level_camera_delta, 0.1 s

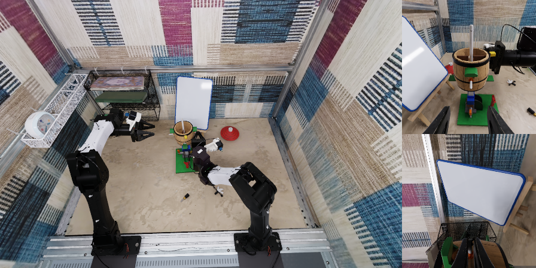R -22 692 553, -5 0 100, 0 100 0, 4. L -244 653 548, 98 15 10, 10 2 -100, 45. Camera 902, -1 78 62, 100 1 0

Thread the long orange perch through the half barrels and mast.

R500500500500500500513 L500500500500500500501
